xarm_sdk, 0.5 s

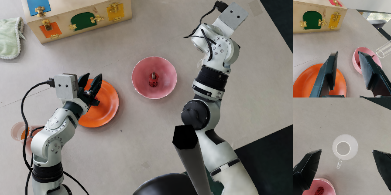R 385 -279 187, 26 -51 -82, -89 -46 0, 82. L 401 68 168, 73 -60 -34, -49 -80 36, 34. Camera 82 30 925, 28 -10 -96, -32 -95 0
right.set_servo_cartesian([384.7, -278.7, 187.2, -179.8, -34.8, -62.9])
right.set_gripper_position(845)
left.set_servo_cartesian([400.5, 67.6, 168.3, 133.2, -60.5, 11.4])
left.set_gripper_position(347)

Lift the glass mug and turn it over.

right.set_servo_cartesian([387.1, -286.2, 151.8, -180.0, -34.8, -62.9])
right.set_gripper_position(849)
left.set_servo_cartesian([400.5, 67.5, 168.4, 133.1, -60.5, 11.5])
left.set_gripper_position(349)
